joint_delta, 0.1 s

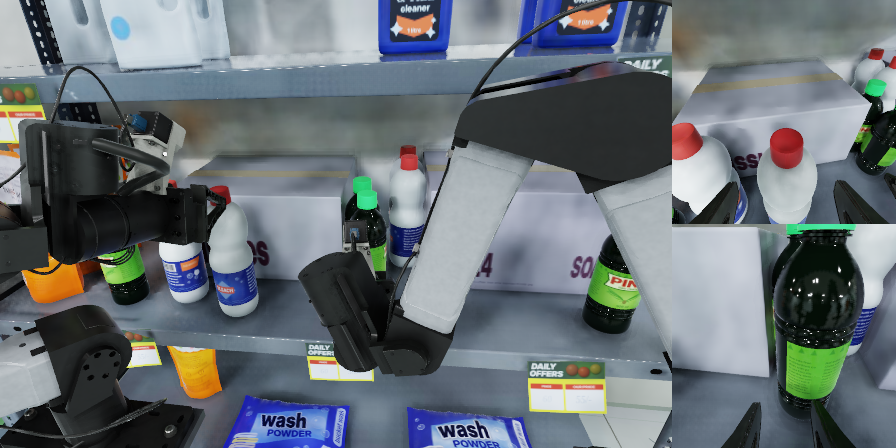R joints 76 122 46 51 67 23, 252 41 72, 98 12 -17, 12 -99 1, 36. L joints -37 6 19 -29 -26 -6, 203 250 216, 96 -17 -23, -17 -98 -1, 67. Camera -250 -13 410, 89 15 -43, 14 -99 -4

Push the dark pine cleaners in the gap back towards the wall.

R484560522520503524499 L500500499500499500501
